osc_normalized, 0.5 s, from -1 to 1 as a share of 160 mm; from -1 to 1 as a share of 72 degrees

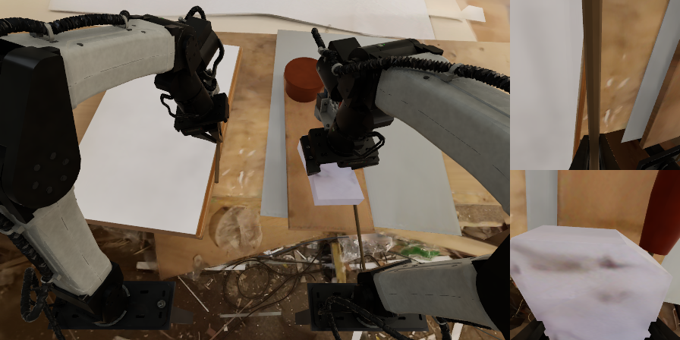R 232 -162 116, 1 1 -100, 16 -99 -1, 74. L 321 59 81, -3 -29 -96, 3 -96 28, 9. Camera -37 -11 597, 48 -2 -88, 1 -100 2

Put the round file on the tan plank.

[-0.059, 0.134, -0.357, -0.003, 0.005, -0.001, 0.28, 0.002, -0.003, -0.001, 0.000, 0.002, 0.000, 1.00]
